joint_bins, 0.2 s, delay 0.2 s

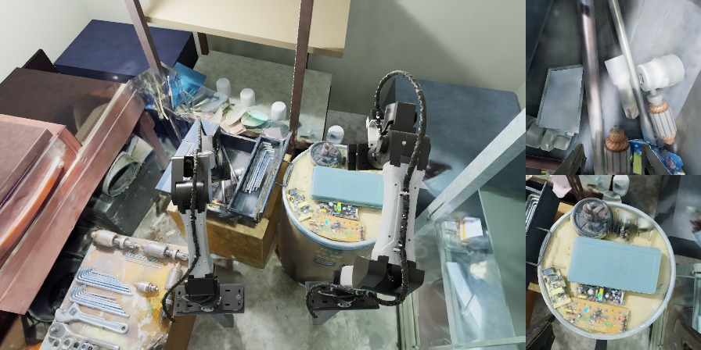R joints -14 77 99 -83 -5 -11, 280 -252 455, 50 -3 -87, -3 -100 1, 93. L joints 2 132 82 -23 10 -5, 471 185 82, 29 -16 -94, 6 -98 19, 45. Camera -184 31 1135, 53 0 -85, -3 -100 -1

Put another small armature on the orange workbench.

128 128 128 128 128 128 255 128 128 128 128 128 127 126
